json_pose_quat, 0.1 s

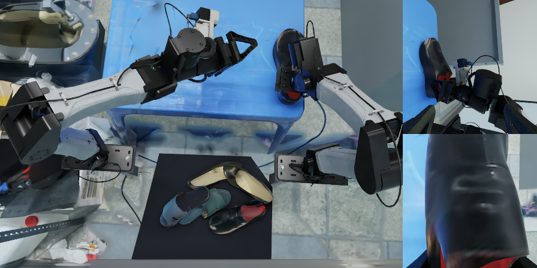R 259 -246 532, 35 -2 -93, -2 -100 2, 71. L 251 -74 731, 45 -83 -32, -6 -39 92, 83. Camera -104 4 1455, 20 1 -98, 6 -100 0
{"right": {"position": [0.259, -0.246, 0.532], "rotation": [0.010, 0.984, -0.008, 0.180], "gripper": 0.071}, "left": {"position": [0.251, -0.074, 0.731], "rotation": [0.543, 0.806, 0.103, 0.210], "gripper": 0.083}}

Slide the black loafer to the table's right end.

{"right": {"position": [0.259, -0.245, 0.527], "rotation": [0.009, 0.983, -0.005, 0.181], "gripper": 0.031}, "left": {"position": [0.251, -0.075, 0.731], "rotation": [0.544, 0.806, 0.103, 0.211]}}
